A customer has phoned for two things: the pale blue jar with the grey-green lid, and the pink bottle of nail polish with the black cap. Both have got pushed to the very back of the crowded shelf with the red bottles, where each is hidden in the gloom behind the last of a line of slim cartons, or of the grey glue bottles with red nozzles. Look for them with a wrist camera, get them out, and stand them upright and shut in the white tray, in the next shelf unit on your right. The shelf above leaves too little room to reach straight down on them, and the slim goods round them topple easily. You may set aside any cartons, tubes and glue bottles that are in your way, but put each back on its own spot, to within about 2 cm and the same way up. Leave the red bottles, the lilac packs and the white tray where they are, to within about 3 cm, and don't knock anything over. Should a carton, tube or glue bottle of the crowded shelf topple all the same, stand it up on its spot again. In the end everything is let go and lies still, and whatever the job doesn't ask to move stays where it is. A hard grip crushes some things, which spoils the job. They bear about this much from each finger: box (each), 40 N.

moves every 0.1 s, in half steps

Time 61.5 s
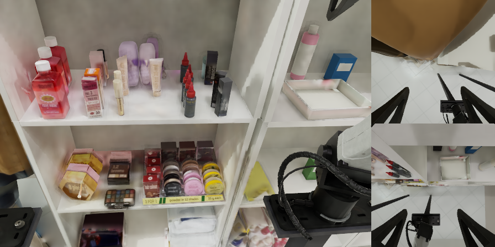C537 R576531373494589546599501511094 L365534369497589545599497512094

R485504499508504501500
R473508498517508500500
R454512502529510503500
R450502509539512504500
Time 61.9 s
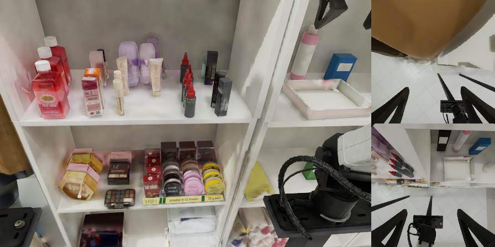C537 R571535372493588548599501513094 L365534369497589545599497512094

R443502519542510508500
R440504528539506509500
R434506537539504511500
R432502543542504514500
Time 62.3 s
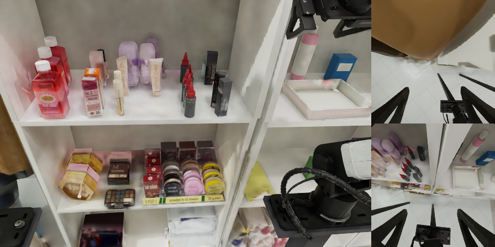C537 R558539371487579560598501520094 L365534369497589545599497512094

R459490540535510514500
R456484543537512516500
R446480546538512519500
R436488540536504518500
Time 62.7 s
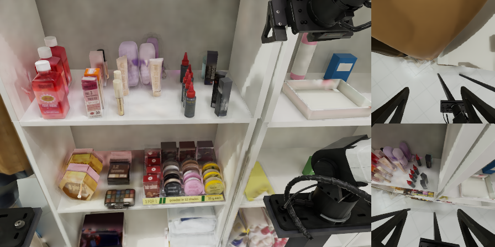C537 R547544374481570568597502525094 L365534369497589545599497512094

R437494540532506517500
R439496543528508515500
R429504541527504514500
R446496535523508513500
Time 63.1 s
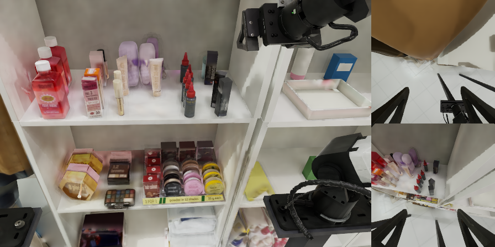C537 R536548377476564573596502529094 L365534369497589545599497512094

R441502531523506513500
R434500528524504516500
R422508526526500516500
R442496523522504515500
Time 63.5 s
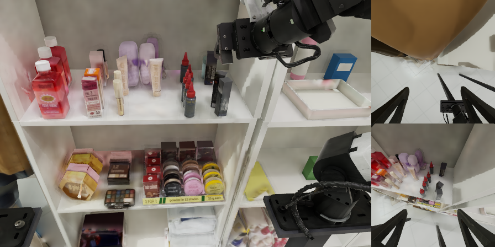C537 R526553379473559576594501533094 L365534369497589545599497512094

R443496521521504517500
R436500521521504517500
R423512517522500515500
R442506516518502513500
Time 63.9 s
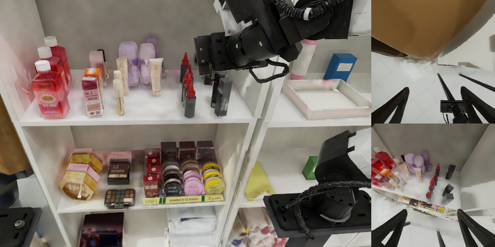C537 R517558380470555578593500535094 L365534369497589545599497512094

R445502520519502512500
R444496523520502510500
R439506524519502507500
R444510523517502506500
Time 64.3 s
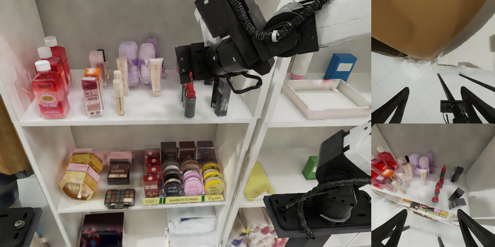C537 R507563382469551580593499537094 L365534369497589545599497512094

R451496526517502511500
R456480526517502513500
R466474521515502512500
R469472518513502511500
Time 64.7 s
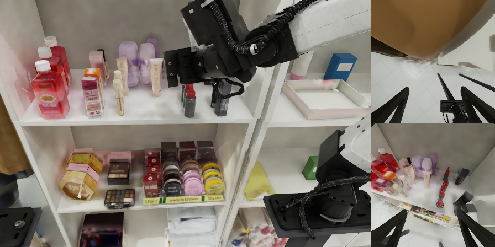C537 R502565385467548581593499538094 L365534369497589545599497512094

R472470517513502511500
R470468516514502509500
R473466515514502509500
R473468515511502511500
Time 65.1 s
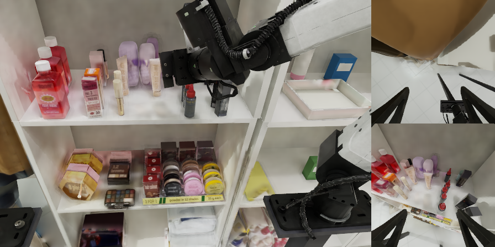C537 R500566386467547582593499538094 L365534369497589545599497512094

R473470515511502511500
R473472515511502511500
R476468512509502510500
R480464512509502510500
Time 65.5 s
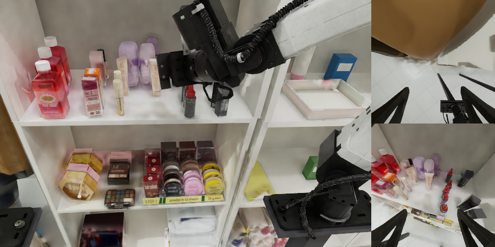C537 R498567387467546582592499538094 L365534369497589545599497512094

R481462510509502510500
R483464511509502510500
R484466509509502510500
R484466509509502510500
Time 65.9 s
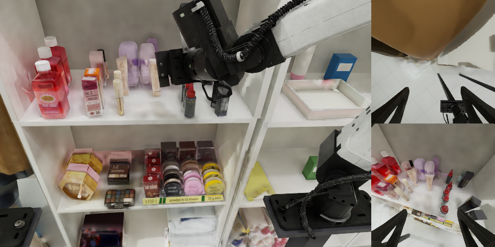C537 R498566388466545583593500538094 L365534369497589545599497512094

R486470508508502507500
R492480505505502504500
R497492501
hold
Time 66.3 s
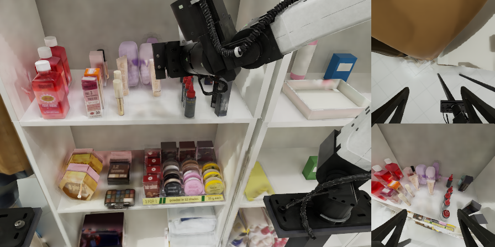C537 R496562388465541584593502537094 L365534369497589545599497512094

hold
R501504498
R500504500
R501504498
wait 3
R513522516498500499467
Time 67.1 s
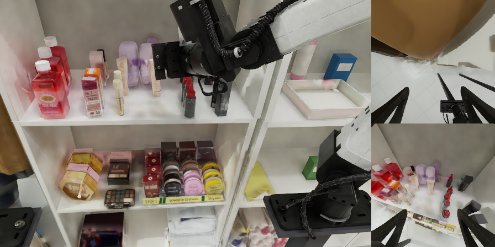C537 R496562388466541584593502537086 L365534369497589545599497512094

R526540532497500497467
R539546556500502500484
R547552567500502500500
R528536549
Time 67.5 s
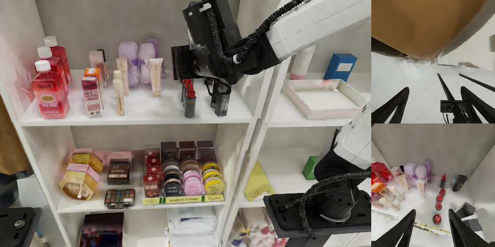C537 R503567398472541587595500531062 L365534369497589545599497512094

R525526546501496503500
R530522550499496502500
R544532558498500499500
R545524567497502501500
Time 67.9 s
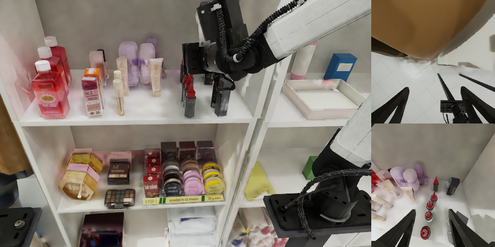C537 R510569407476540588596500526062 L365534369497589545599497512094

R535508565500500504500
R525492568503500508500
R524492571502502507500
R524496576500502506500
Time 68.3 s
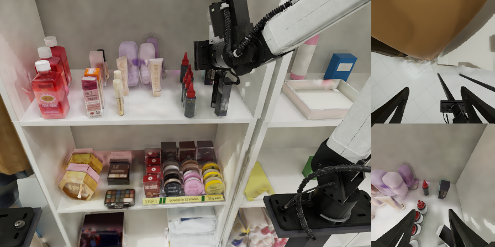C537 R517571418482541589598500520062 L365534369497589545599497512094

R516502553
R516520542492498503500
R514528535489498502500
R508522531489498502500
